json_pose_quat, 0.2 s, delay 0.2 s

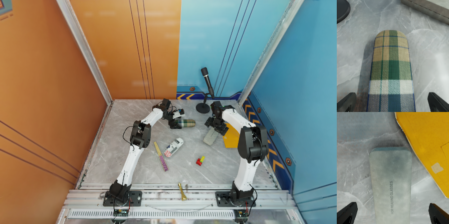R 398 -263 76, 13 -11 -98, -64 -77 0, 93. L 495 -28 34, 0 -76 -65, -100 0 0, 93. Camera -133 54 880, 65 1 -76, 0 -100 0
{"right": {"position": [0.398, -0.263, 0.076], "rotation": [0.031, 0.937, -0.337, 0.082], "gripper": 0.093}, "left": {"position": [0.495, -0.028, 0.034], "rotation": [0.299, 0.641, -0.642, 0.296], "gripper": 0.093}}

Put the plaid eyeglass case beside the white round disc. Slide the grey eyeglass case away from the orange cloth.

{"right": {"position": [0.406, -0.265, 0.028], "rotation": [0.024, 0.943, -0.320, 0.085]}, "left": {"position": [0.497, -0.034, 0.018], "rotation": [0.296, 0.641, -0.640, 0.302], "gripper": 0.087}}
